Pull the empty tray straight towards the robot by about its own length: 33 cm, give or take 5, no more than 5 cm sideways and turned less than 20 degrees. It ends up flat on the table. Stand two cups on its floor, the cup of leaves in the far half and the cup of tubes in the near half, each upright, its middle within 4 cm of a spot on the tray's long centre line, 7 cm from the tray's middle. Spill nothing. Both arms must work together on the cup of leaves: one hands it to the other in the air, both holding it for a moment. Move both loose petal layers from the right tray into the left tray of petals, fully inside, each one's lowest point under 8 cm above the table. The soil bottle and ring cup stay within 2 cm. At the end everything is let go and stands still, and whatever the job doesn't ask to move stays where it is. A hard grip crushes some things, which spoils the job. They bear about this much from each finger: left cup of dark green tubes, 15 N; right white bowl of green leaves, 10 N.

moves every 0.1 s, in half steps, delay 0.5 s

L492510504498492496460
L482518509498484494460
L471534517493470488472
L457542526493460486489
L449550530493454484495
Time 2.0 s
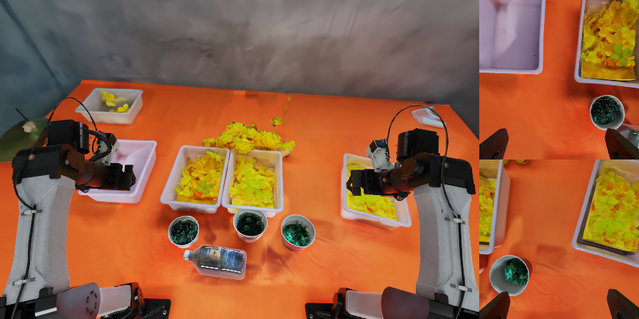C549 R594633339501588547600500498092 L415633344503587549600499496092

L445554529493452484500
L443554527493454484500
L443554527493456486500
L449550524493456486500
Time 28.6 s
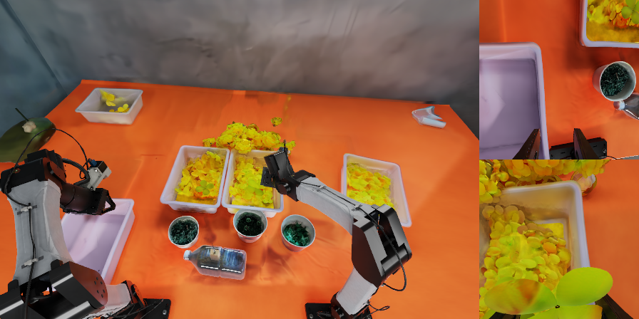C549 R537673379504572569599506488069 L405651332520593532598483488033

R417510522508482494500
R417512522508482494500
R417514522506482494500
R419514522506482494500
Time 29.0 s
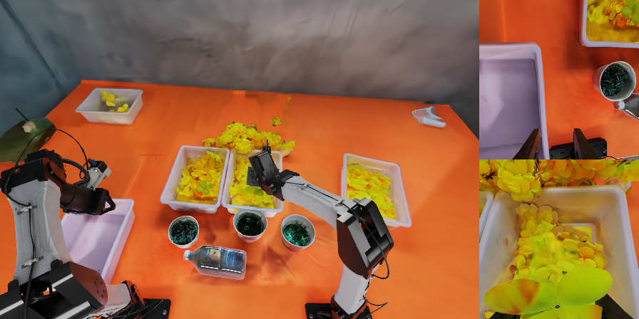C549 R523674382497570572600506498069 L405651332520593532598483488033

R419514522506482496500
R417514520506482496500
R415514520506480496500
R413516520506480496500
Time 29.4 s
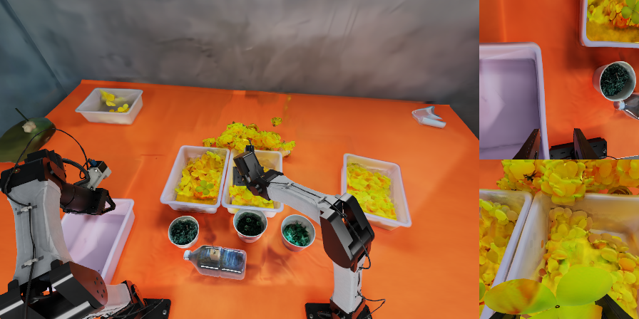C549 R509675385490567574599505509069 L405651332520593532598483488033

R413518520506480496500
R411520518506478496500
R411524516504478494500
R413530516504476494500
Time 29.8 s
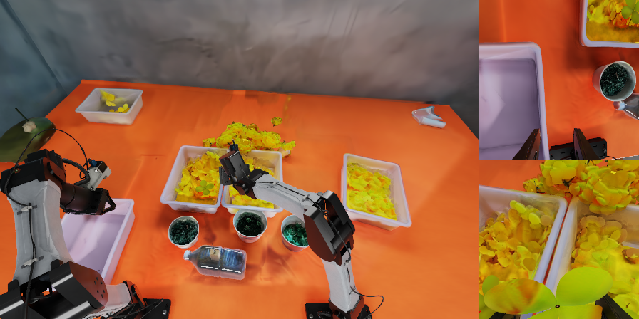C549 R495675388484564575598503518069 L405651332520593532598483488033

R413536518504474494500
R421554520502478494500
R431566521500480494500
R455560514498486494500
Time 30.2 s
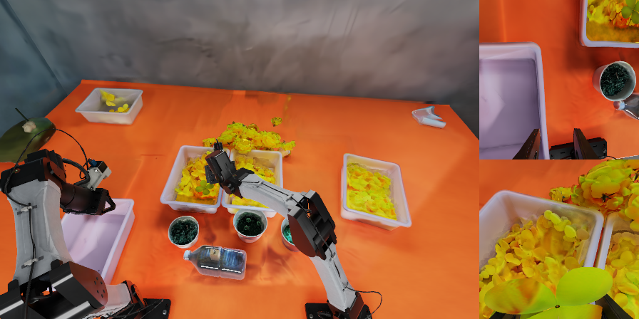C549 R481675391477560577596502527069 L405651332520593532598483488033

R469564513498490494500
R475558515498492496500
R477556515498494498500
R480554511496494498500
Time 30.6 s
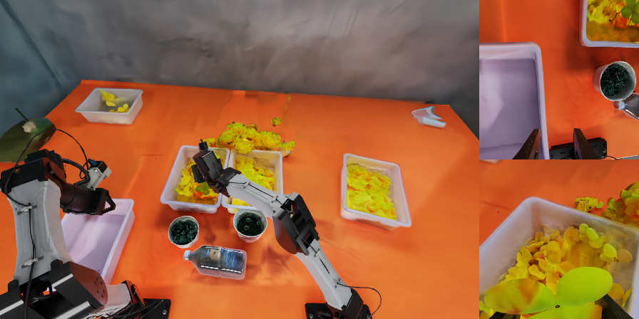C549 R467678395470557577593500537069 L405651332520593532598483488033

R486552511496496498500
R490546508496496498500
R492544508496496498500
R494544508496496498500
